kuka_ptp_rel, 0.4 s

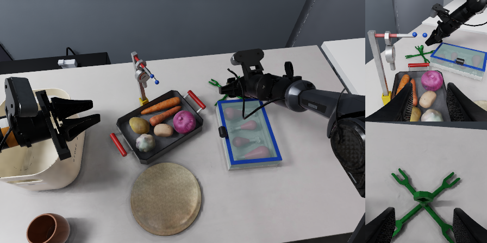R joints 10 117 -69 21 2 -21, 511 -265 91, 71 5 -70, 6 -100 -1, 58. L joints -6 96 -55 92 -64 -58, 363 123 232, 39 -88 -26, -92 -40 -1, 33. Camera 60 -30 639, 53 -7 -85, -14 -99 0

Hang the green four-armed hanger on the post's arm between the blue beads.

R: PTP_REL {A1 -4.23, A2 2.02, A3 -4.48, A4 12.71, A5 10.25, A6 -9.20}
R: GRIP(60.4)
L: GRIP(33.9)
